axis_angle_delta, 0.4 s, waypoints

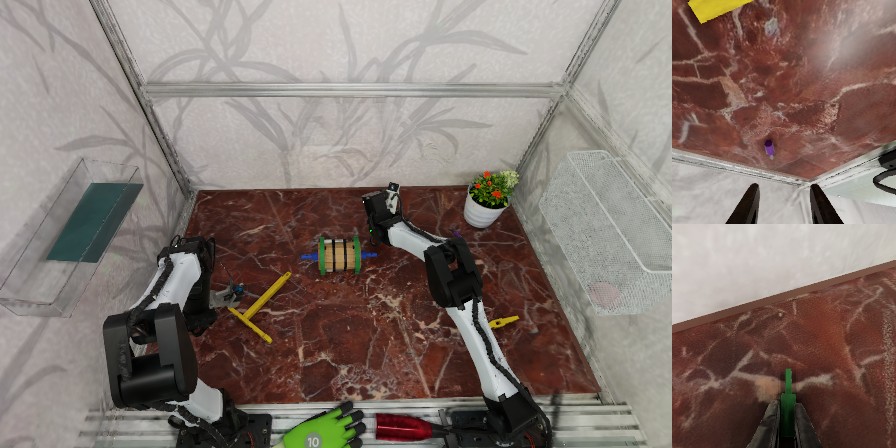R 632 -128 16, 79 -31 -53, -37 -93 0, 10. L 212 395 83, -19 26 -95, -83 -56 1, 35. Camera -124 66 885, 63 -1 -78, -1 -100 1

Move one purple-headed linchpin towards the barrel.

right position: -0.1 0.1 0.3; rotation: -0.05 0.98 0.20 0.4; gripper: 0.2
left position: -0.7 5.0 -2.2; rotation: 0.66 -0.05 0.75 1.6; gripper: 3.5
